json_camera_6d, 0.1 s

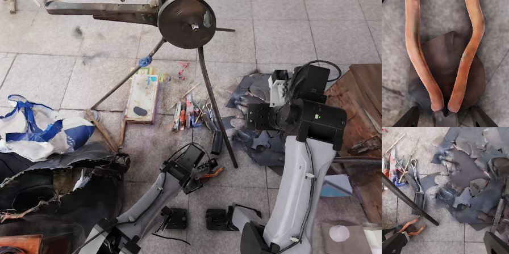R 214 -30 584, 2 -8 100, 100 3 -2, 92. L 5 194 796, 22 28 94, 42 84 -34, 62. Camera 823, 0 -39 -92
{"right": {"position": [0.214, -0.030, 0.584], "rotation": [0.030, -0.997, -0.076, 0.999, 0.032, -0.017], "gripper": 0.092}, "left": {"position": [0.005, 0.194, 0.796], "rotation": [0.883, -0.465, -0.066, 0.417, 0.841, -0.345], "gripper": 0.062}}

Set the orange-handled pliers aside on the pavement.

{"right": {"position": [0.214, -0.030, 0.584], "rotation": [0.030, -0.997, -0.076, 0.999, 0.032, -0.017], "gripper": 0.092}, "left": {"position": [0.006, 0.193, 0.789], "rotation": [0.880, -0.469, -0.066, 0.419, 0.835, -0.356], "gripper": 0.021}}
